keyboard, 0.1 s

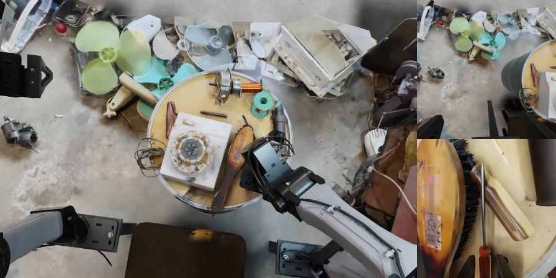R 114 795 123, -16 95 27, 94 22 -24, 26. L -335 518 264, 7 89 45, 99 -2 -13, 92. Camera 822, 0 97 26, 100 0 0

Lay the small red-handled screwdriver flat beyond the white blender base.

R> f2 s1 x1
